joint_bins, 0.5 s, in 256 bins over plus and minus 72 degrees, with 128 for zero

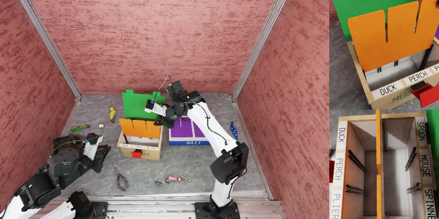R joints 28 104 110 -70 -35 -46, 316 -22 265, 5 66 -75, 99 -11 -3, 3. L joints -42 29 46 -42 -11 -5, 184 176 271, 78 -47 -42, -52 -86 0, 11. Camera -117 -56 892, 63 0 -77, 0 -100 1

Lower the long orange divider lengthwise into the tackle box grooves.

128 121 98 153 128 127 0 128 128 128 128 128 128 31
